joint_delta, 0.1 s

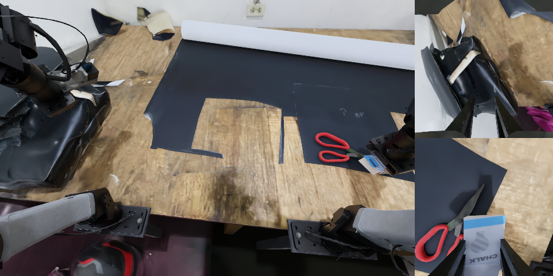R joints -32 78 47 -45 15 42, 204 -485 76, 7 -34 -94, -97 -25 2, 48. L joints 16 63 69 -64 -15 61, 245 425 244, 42 39 -82, -52 -63 -57, 35. Camera -54 4 553, 55 7 -83, 8 -100 -3

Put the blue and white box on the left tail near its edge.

R580491514487518538496 L511504507496486471501
